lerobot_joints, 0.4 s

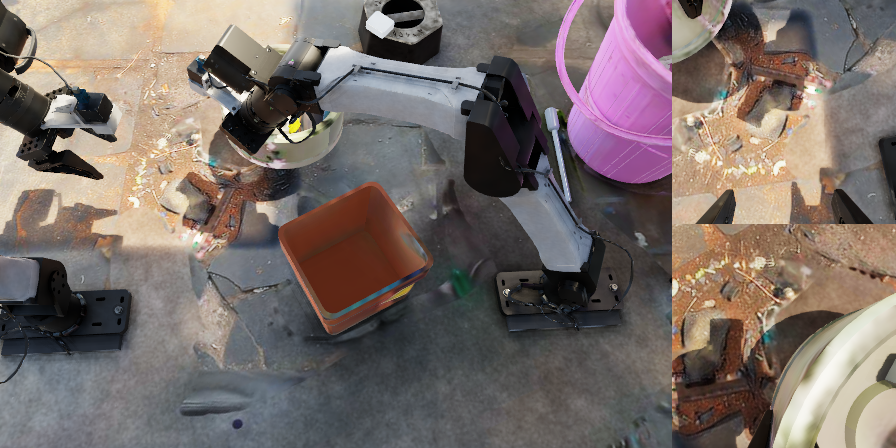R joints 63 132 119 -46 2 6, 263 113 116, 26 46 -85, 84 -55 -4, 14. L joints -3 77 67 -83 30 97, 194 303 173, -9 -50 -86, -99 17 0, 63. Camera -200 -17 781, 40 -3 -92, -5 -100 1
{"right_j1.pos": 63.3, "right_j2.pos": 131.9, "right_j3.pos": 119.3, "right_j4.pos": -45.6, "right_j5.pos": 1.8, "right_j6.pos": 6.4, "right_grip.pos": 15, "left_j1.pos": -3.4, "left_j2.pos": 77.4, "left_j3.pos": 66.7, "left_j4.pos": -83.2, "left_j5.pos": 30.5, "left_j6.pos": 97.5, "left_grip.pos": 66}

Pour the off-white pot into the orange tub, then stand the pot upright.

{"right_j1.pos": 70.6, "right_j2.pos": 121.7, "right_j3.pos": 126.4, "right_j4.pos": -67.7, "right_j5.pos": 3.7, "right_j6.pos": 22.8, "right_grip.pos": 0, "left_j1.pos": -3.4, "left_j2.pos": 77.4, "left_j3.pos": 66.7, "left_j4.pos": -83.2, "left_j5.pos": 30.5, "left_j6.pos": 97.5, "left_grip.pos": 65}
